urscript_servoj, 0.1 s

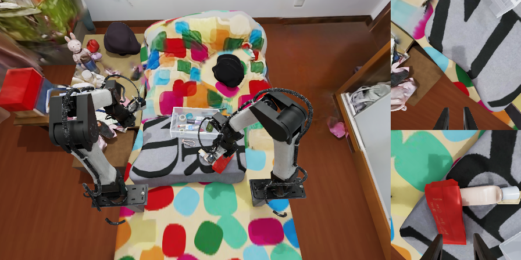R joints 39 113 46 -23 -12 -95, 187 -114 87, -14 15 -98, 73 69 0, 35. L joints 3 104 59 -39 10 53, 326 300 174, 12 -16 -98, -77 -64 1, 16. Camera -174 21 996, 48 -2 -88, -4 -100 0
servoj([0.6841, 1.9769, 0.7975, -0.4098, -0.2050, -1.6496]) # right
rq_move(160) # right
servoj([0.0508, 1.8071, 1.0289, -0.6825, 0.1666, 0.9211]) # left
rq_move(211) # left

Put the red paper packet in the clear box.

servoj([0.6873, 1.9994, 0.7613, -0.3761, -0.2037, -1.7244]) # right
rq_move(158) # right
rq_move(210) # left
